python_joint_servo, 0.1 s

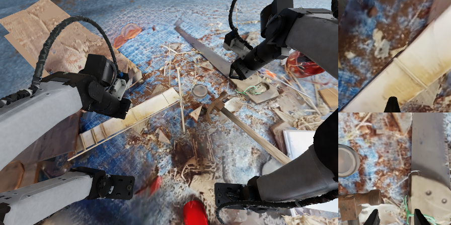R joints -1 106 82 -52 -11 -39, 399 -202 109, 24 18 -95, 64 -77 1, 39. L joints -6 79 45 -45 3 6, 248 195 66, 18 -7 -98, -21 -98 3, 0. Camera 51 -4 567, 37 6 -93, 7 -100 -4
right.servo_j([-0.014, 1.853, 1.431, -0.909, -0.184, -0.679])
right.gripper.move(0.039)
left.servo_j([-0.104, 1.372, 0.781, -0.788, 0.058, 0.108])
left.gripper.move(0.000)

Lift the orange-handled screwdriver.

right.servo_j([-0.229, 2.013, 1.608, -1.003, -0.313, -1.070])
right.gripper.move(0.040)
left.servo_j([0.028, 1.245, 1.011, -1.101, 0.284, 0.086])
